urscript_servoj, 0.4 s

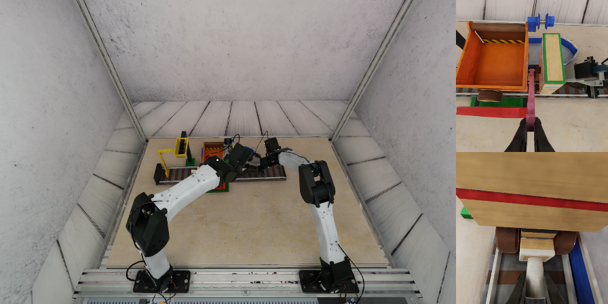R joints 17 142 109 -30 -51 -69, 489 -27 39, 5 83 -56, 99 5 16, 17. L joints -43 100 89 -44 -30 -36, 382 60 213, 71 3 -71, 5 -100 1, 8. Camera -125 54 880, 66 1 -75, 0 -100 -1
servoj([0.2890, 2.4851, 1.9030, -0.5293, -0.8982, -1.2015]) # right
rq_move(207) # right
servoj([-0.7487, 1.7507, 1.5553, -0.7646, -0.5253, -0.6319]) # left
rq_move(234) # left

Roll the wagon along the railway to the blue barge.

servoj([0.2890, 2.4895, 1.9029, -0.5361, -0.8815, -1.1991]) # right
rq_move(227) # right
servoj([-0.7229, 1.7817, 1.5325, -0.6963, -0.5093, -0.6027]) # left
rq_move(255) # left
